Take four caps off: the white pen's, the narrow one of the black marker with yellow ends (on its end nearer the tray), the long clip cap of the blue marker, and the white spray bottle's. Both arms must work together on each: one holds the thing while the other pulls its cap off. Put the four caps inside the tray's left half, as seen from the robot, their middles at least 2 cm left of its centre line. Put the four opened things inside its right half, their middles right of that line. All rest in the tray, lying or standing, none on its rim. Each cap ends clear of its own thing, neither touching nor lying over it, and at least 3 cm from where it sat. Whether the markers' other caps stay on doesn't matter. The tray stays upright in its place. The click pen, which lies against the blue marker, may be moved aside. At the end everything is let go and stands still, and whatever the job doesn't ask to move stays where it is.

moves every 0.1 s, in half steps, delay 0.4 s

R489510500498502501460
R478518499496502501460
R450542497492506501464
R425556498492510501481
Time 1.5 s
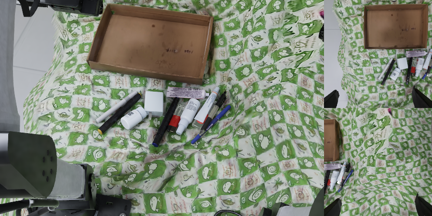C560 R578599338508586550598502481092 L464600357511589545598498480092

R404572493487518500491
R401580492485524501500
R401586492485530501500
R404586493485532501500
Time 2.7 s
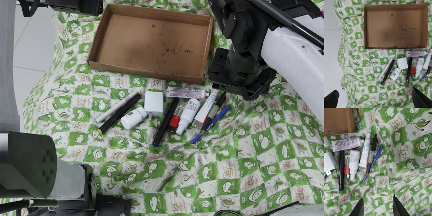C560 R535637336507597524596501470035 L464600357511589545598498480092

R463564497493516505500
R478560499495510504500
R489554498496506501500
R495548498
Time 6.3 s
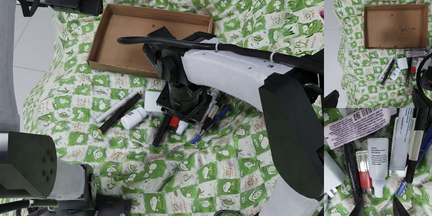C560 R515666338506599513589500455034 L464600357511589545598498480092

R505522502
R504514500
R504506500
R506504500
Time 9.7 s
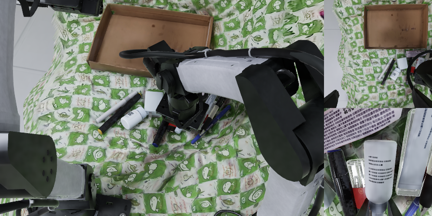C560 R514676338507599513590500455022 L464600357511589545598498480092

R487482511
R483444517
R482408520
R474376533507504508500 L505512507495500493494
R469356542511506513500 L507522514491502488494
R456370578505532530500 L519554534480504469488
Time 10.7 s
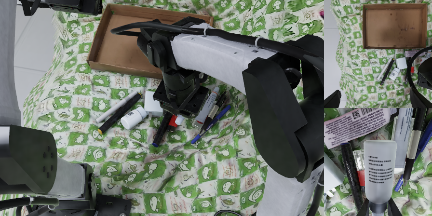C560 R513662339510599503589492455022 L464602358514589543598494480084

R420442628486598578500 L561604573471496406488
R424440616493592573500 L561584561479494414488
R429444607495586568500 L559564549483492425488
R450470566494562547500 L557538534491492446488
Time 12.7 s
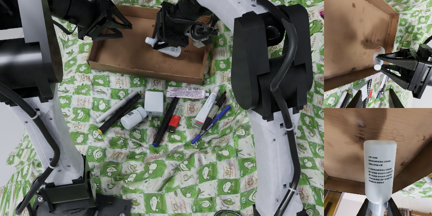C560 R497656385452587513504517402022 L481642383576563518564423499032

R492484501 L510500498498502494500
R492484501 L510500498500502494500
R494484500 L510500498500502494500
R496486501 L512500498498502494500
R498486501 L510500498498502494500
R498486501 L510500498500502494500
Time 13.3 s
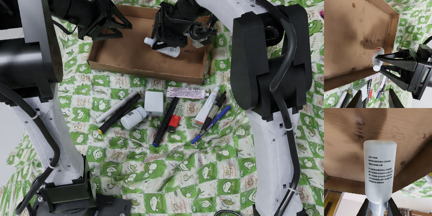C560 R496656385452587513504517402022 L481642383576563518564423499032

R498486501 L510500498500502494500
R498486501 L512500498498502494500
R498486501 L510500498500502494500
R498486501 L510500498500502494500
R498486501 L512500498498502494500
R498486501 L510500498498502494500
R498494501 L519510499497504491500
R500502500500500500500 L528520500496506489500
L541534502493510486500
R500502496 L549544501490510485500
R500502496 L551542500491508486500
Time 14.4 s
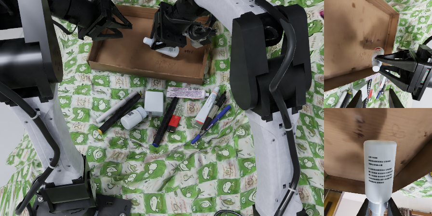C560 R496656385452587513504518402022 L481642383576563518564423499032

R500502496 L549536499493506488500
R503502497 L544526498494502489500
R503502497 L541524495493500492500
R503502497 L530516493491500493500
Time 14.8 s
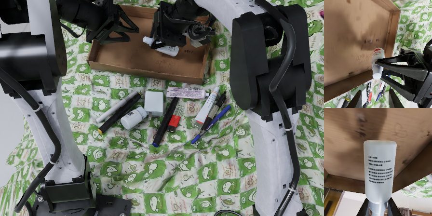C560 R495656385452586514504518402022 L486647384578561513562421498032

R503502497 L520510490491500493500
R501502497 L512506493493500494500
R501502497 L512506493495500493500
R501502497 L511506494495502493500
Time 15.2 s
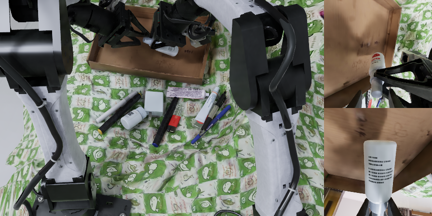C560 R495656385452586514504518402022 L491651385579560512560420497032

R501502497 L511506494495502493500
R501502497 L511504496498502494500
L511504496498502494500
R501502497 L511504496498502494500
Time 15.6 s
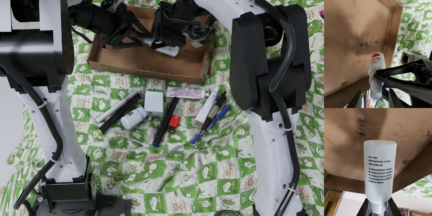C560 R495656385452586514504518402022 L492652385579560511560420499032

L511504496498502494500
L511504496498502494500
L511504496498502494500
L511504496498502494500
L511502496496502495500
L509502497
L506500498
L504498499
hold
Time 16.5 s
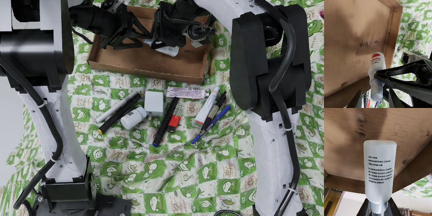C560 R495656385452587514504518402022 L492652385580559511559420499032

hold
hold
hold
hold
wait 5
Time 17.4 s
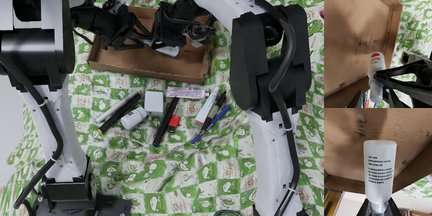C560 R495656385452587514504518402022 L493653384581558510559419499032

hold
L498498501502500499494
L498498501502500499494
L498500501502500499488
L496502501501500502488
L496502501501500502488
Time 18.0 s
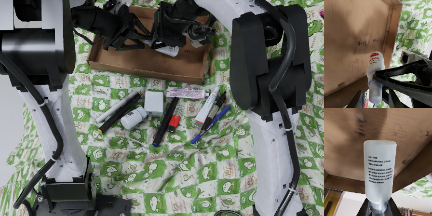C560 R495656385452586514504518402022 L493653384581558510558419500031

L498498501503500501491
L497498503503500501491
L496498501503500501494
L496498501503500501504
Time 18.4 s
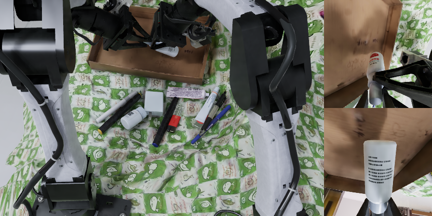C560 R495656385451586513504517402022 L494653384581558509558418500016

hold
L496498501
L487490500
L476482498
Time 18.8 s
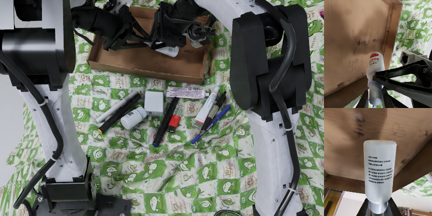C560 R495656385451586513504517402022 L494653384581558509558418500016

L464472501
R502500506 L455462504508500499500
R510502509505502496500 L451454505509500497500
R518504513506502493500 L448446511513500495500
R528510517507502489500 L445442514516500496500
R537518520506504487500 L442440515518498496500
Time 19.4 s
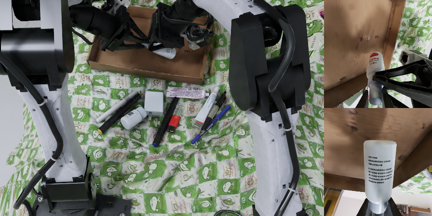C560 R493656383449585510505515401022 L491652382580559507559420502016

R547526523504506483500 L436438517518498496500
R549530522504508483500 L435440515519498495500
R535526515500506489500 L443452513519500499500
R521522505498502494500 L447464507515502501500
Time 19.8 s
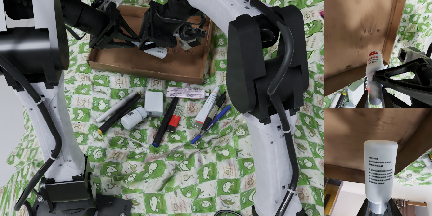C560 R488653381445583510507516401022 L486648380580560504560420504016

R511520502 L449470506511502502500
R511518500 L452476507511502502500
R511518500 L465486509511502502500
R511518500 L477494506510502505500
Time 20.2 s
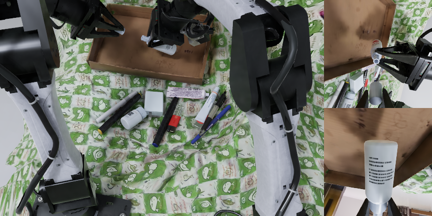C560 R494654385450586514504519402022 L477639381582557508557418503016

R511518500 L485498506508502504500
R511518500 L485500506505500502500
R508518499 L485500506
R506518498 L485500506
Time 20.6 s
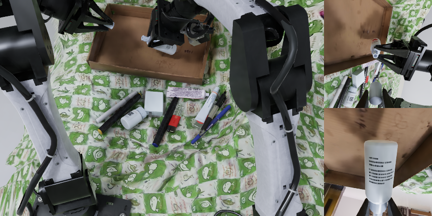C560 R494654385450586514505519402022 L472636381582557509557418501016

R504516499 L486498503
R503510501 L486498503
R503504501 L488498502
L489498504
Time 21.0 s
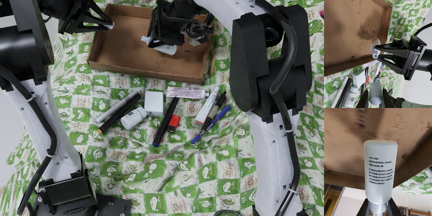C560 R494654384451586514505519402022 L472636381582556508557418500016

L491498503
L491498503
L490498502
L490498502
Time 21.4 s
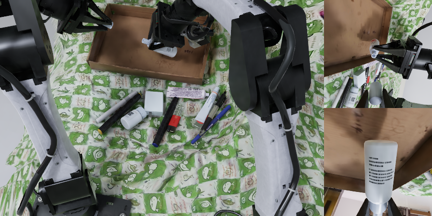C560 R494656384451586513505518402022 L471636381582556509557418499016

L490498502
L490498502
L490500502
L491500503
L494500502
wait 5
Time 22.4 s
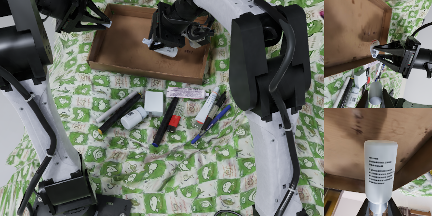C560 R495656384451586513505517402022 L471635381582557510557418499016

hold
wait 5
R506504498503504490500 L497512503500504513500
R511506496506506481500 L496524506500506523500
R526514490510512458500 L491558516504512552500
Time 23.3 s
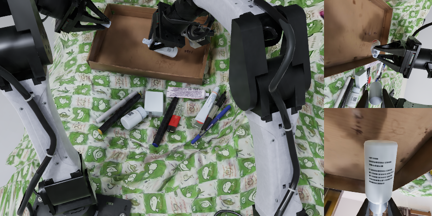C560 R495656384451586513505517402022 L470635382582557510557418499016

R533512486516516441500 L488588524505516577500
R535510480518518427500 L489608521504516597500
R544504481519520420500 L480620516504514607500
R543506495516518434500 L472616500496506591500
R540516504510514447500 L466598494491502574500
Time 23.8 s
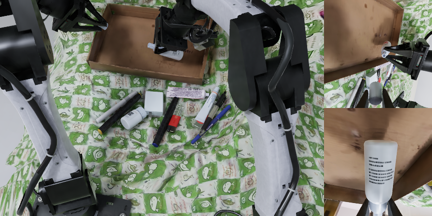C560 R498660384459590514504517402022 L468639383575565510566425495016

R529526510505510466500 L469582490487496545500
R515534512501508478500 L478580487483496528500
R502522510504504488500 L487568483485494516500
R493510511506502493500 L495552487491496510500
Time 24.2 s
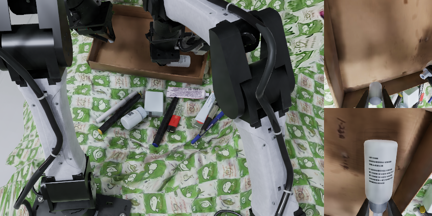C560 R502666379498598518507519402022 L469658389535594508592468479016

R495506508505502496500 L500530489496496506500
R496506508505502496500 L505520490
R495504508 L505516490
R496504508 L504516488
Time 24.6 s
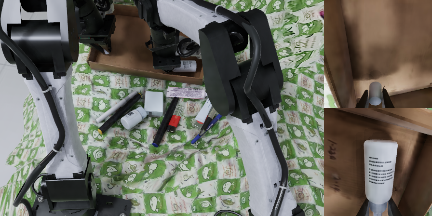C560 R506672379509598516506516401022 L465669389521598502596480481016

R496504508505502496514 L506516487497498503514
R496504508505502496514 L507516489497498503513
R496504506503502497509 L507514489497498503508
R494500507 L507514489
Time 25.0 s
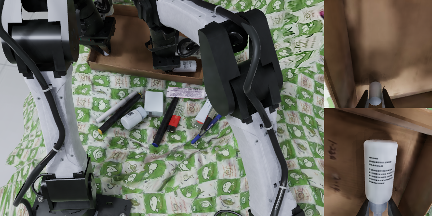C560 R506672379510598516506516401022 L464670389520598503596481482016

R493500505 L507514489
R493498505 L507512489
R493498505 L507514489
R493498505 L507512489
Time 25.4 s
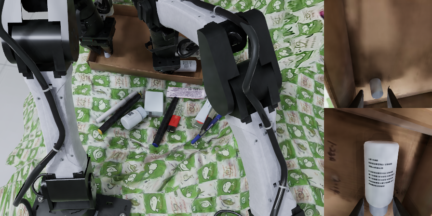C560 R506673379510598517506516401034 L464670389520598502596481482028

R493498505 L507512489
R493498505 L507512489
R493498505 L507514489
R493496503 L507512489
R493494503 L505510490
R494494502 L506508493
R494494502 L506508493
R494494502 L506506493
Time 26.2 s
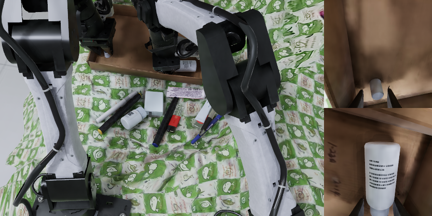C560 R506674380512598517505516401035 L464671389520598502597481482028

R494494502 L506506493
R494494502 L506506493
R494494502 L506506493
R494494502 L506506493
R494494502 L504504494
R496496501
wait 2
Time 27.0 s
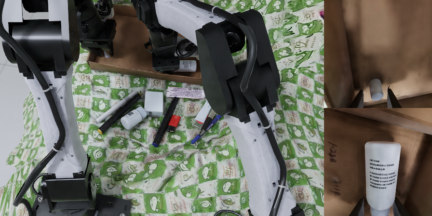C560 R506674380512598517505517402035 L465671388519598502597481482028

hold
R498484505 L500486506
R496470512 L500474513
R493434511510500505500 L499442515508500499500
R494406507515500507500 L498410522519500499500
R504388477515488507500 L498384529522500485507
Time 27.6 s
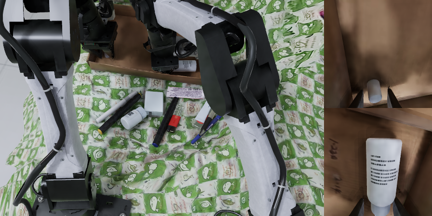C560 R505673380511598518505517402035 L465672388519598501597482483028

R512362457518476508500 L500354540526500473507
R531386412507450502500 L510348560522502451500
R547436374493428494500 L509358565514504435500
R554480352484414485500 L512396562511506438500
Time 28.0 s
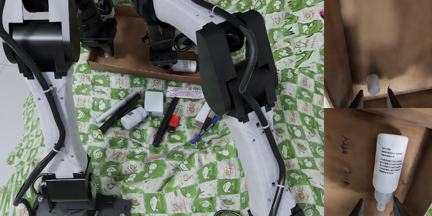C560 R505668381511598519506518402035 L465668387519598500597481483030

R552496348480406482500 L517448547506508447500
R551494349486404480494 L520476525506508464500
R549490352489402481494 L515480518509506478500
R546494372493412481488 L507480512510504486500
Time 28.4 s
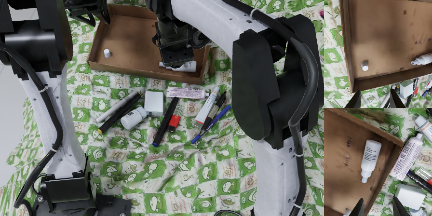C560 R511653366508597522527519406035 L465645394538592507592464483035

R544504394497424482490 L502482510507502491500
R537528433499446485495 L499486509505502492500
R528544466500464489500 L499486509505502492500
R521548488500480494500 L498488507505502492500
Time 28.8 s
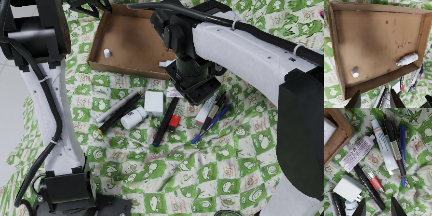C560 R519653341509598516567506426027 L467642398552585505585450482035

R518544491499488496500 L498492507504502492500
R517528494499494496500 L496492506504502494500
R516520492497496497500 L496492506504500494500
R516514492 L496492506504500494500
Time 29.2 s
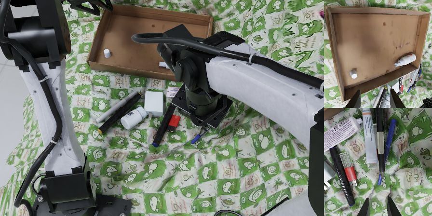C560 R523658332511598518584501446020 L467641398553585506584449481035

R515512490 L497492503502500493500
R514512491 L497492503502500493500
R514510491 L496492506502500495500
R514510493 L496492506504500494500
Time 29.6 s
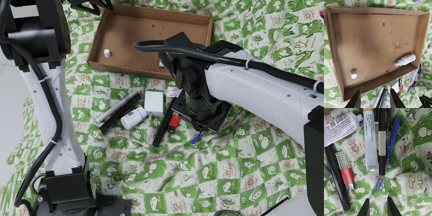C560 R523661332510598519586501449020 L468641398553585506584449480035

R514510493 L496492506504500494500
R514510491 L495492504502500495500
R514510491 L497492503502500493500
R514510493 L498492505502500493500
R514510493 L496492506504500494500
R514510491 L496492506504500494500
R514510491 L495492504502500495500
R514510491 L497492503502500493500
R514510491 L498492505502500493500
R514510491 L496492506504500494500
R511506494 L496492506504500494500
R506500498 L496492506502500493500
L497492503502500493500
L496492506504500494500
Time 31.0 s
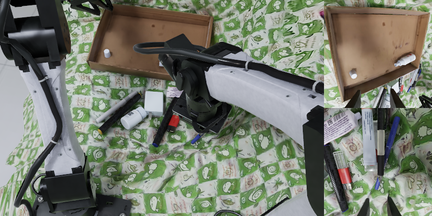C560 R524662331511598518587499450020 L468641398553585506584449480035

L496492506504500494500
R501496502 L497492503502500493500
L497492503502500493500
L496492506502500495500
R501506504 L496494506504500494500
R502518506 L496492506504500494500
R505532507 L497492503502500493500
R504542505 L497492503502500493500
R505548502 L496492506502500495500
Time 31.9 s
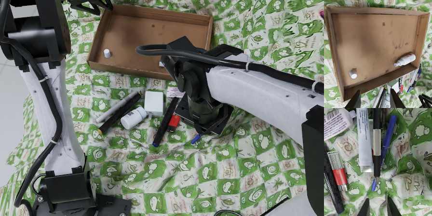C560 R525663331511598517587499450020 L468641398553585506584449481035

R508550499494500496500 L496492506504500494500
R508540499494500496500 L496492506504500494500
R507532497495500498500 L495492504502500495500
R506528498 L497492503502500493500
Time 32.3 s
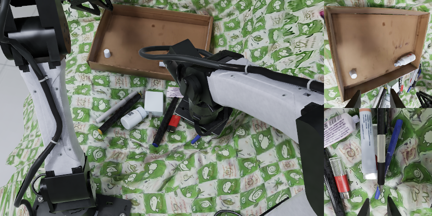C560 R525667333510597520586502450020 L468641398553585506584449481035

R504526499 L496492506502500495500
R502522495495500498500 L496492506504500494500
R502516495495500498500 L496492506504500494500
R502512495 L497494503502500493500
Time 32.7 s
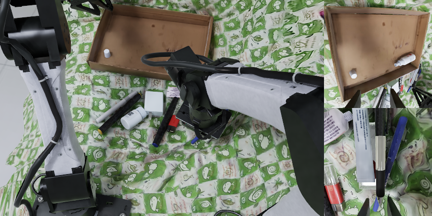C560 R526672334510598520586501450020 L468641398553585506584449481035

R500510496 L497492503502500493500
R500510496 L495492504502500495500
R500510496 L496492506504500494500
R500510496 L496492506504500494500
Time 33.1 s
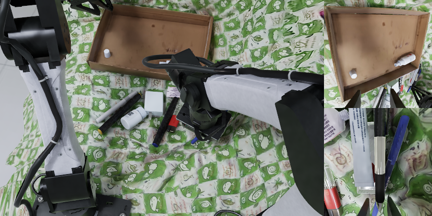C560 R526674334510598520586501450020 L468641398553585506584449481035

R502510495 L497492503502500493500
R501508497 L497492503502500493500
R501504497 L496492506502500495500
L496492506504500494500
L496492506504500494500
L496492506502500495500
L497492503502500493500
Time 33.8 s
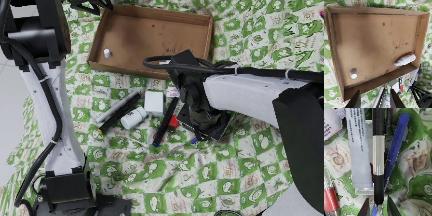C560 R526675333511598518586500450020 L468641398553585506584449481035

L496492506504500494500
L496492506504500494500
L497492503502500493500
L497492503502500493500
L496492506502500495500
L496492506504500494500
L496492506504500494500
L497492503502500493500
L497492503502500493500
L496492506502500495500
L496492506504500494500
R500500500500500500495 L496492506504500494500
R500500500500500500495 L496492506502500495500
R498500501500500500493 L497492503502500493500
R500500500500500500493 L496492506502500495500
R500500500500500500494 L496492506504500494500
R500500500500500500495 L496492506504500494500
R500500500500500500495 L496492506502500495500
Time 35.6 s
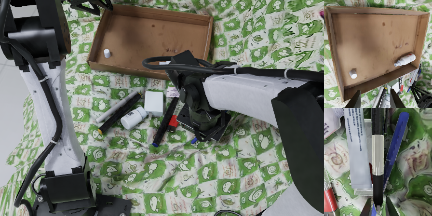C560 R526675333511598518586499450016 L468641398553585506584449481035

R500500500500500500495 L497492503502500493500
R500500500500500500506 L496492506502500495500
L496492506504500494500
R498486507 L496492506504500494500
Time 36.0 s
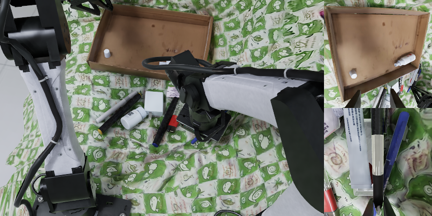C560 R527675333511598518586499450011 L468641398553585506584449481035

R494472513 L495492504502500495500
R488432513 L497492503502500493500
R482398515 L496492506502500495500
R450406504512496504500 L496492506504500494500
